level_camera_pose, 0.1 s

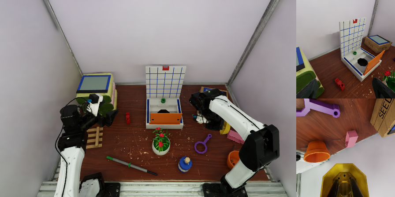R 359 690 376, 62 78 -2, 38 -28 88, 16. L -190 576 423, 59 21 78, 80 0 -60, 88. Camera 883, -1 78 63, 100 1 0
R590673344562578498538472588016 L453644356559521578580500440088

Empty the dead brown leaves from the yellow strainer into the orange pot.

R581672358545589510537471588000 L453644356559521578580499440089
